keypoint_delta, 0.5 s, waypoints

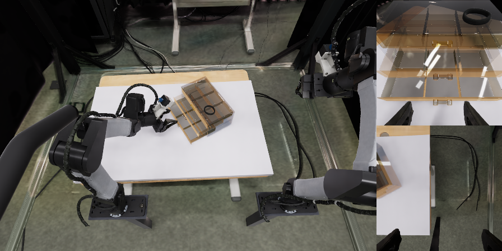R 378 524 430, -3 88 47, 100 2 2, 93. L -89 758 494, 75 51 42, 49 -1 -87, 62. Camera 842, -2 86 51, 100 2 0

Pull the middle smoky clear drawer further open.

L548525515497501504500502495
